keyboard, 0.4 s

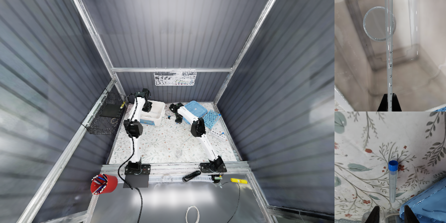R 133 843 546, 24 97 5, 24 -11 97, 30. L -175 697 581, 9 97 22, 37 -23 90, 4. Camera 902, 0 77 63, 100 0 0

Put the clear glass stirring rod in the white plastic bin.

R> a1 f1 w1 x1 L> a9 f42 w23 k3 q5 j1 x4
